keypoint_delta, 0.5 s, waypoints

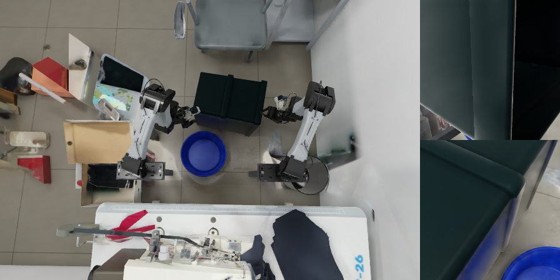R -82 1196 331, 74 61 30, 36 2 -93, 56. L 326 1248 355, -59 76 28, 75 64 -15, 67. Camera 1705, 0 99 16, 100 0 0

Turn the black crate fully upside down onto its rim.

R497507494503503496503499487 L493503499501502500495494501
